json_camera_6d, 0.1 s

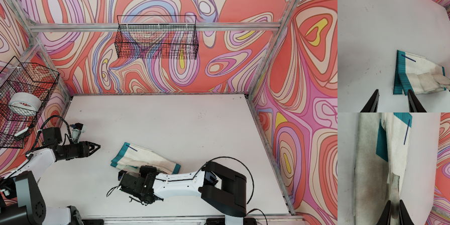R -92 252 836, -8 -14 99, 14 -98 -13, 11. L -340 159 877, 57 0 82, 81 -15 -56, 40. Camera 887, 0 -63 -77
{"right": {"position": [-0.092, 0.252, 0.836], "rotation": [-0.987, -0.126, -0.099, 0.138, -0.981, -0.133], "gripper": 0.011}, "left": {"position": [-0.340, 0.159, 0.877], "rotation": [-0.121, -0.989, 0.083, 0.813, -0.146, -0.563], "gripper": 0.040}}

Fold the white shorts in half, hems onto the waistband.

{"right": {"position": [-0.095, 0.254, 0.840], "rotation": [-0.979, -0.172, -0.113, 0.194, -0.954, -0.228], "gripper": 0.000}, "left": {"position": [-0.341, 0.159, 0.877], "rotation": [-0.120, -0.989, 0.082, 0.814, -0.145, -0.563], "gripper": 0.040}}
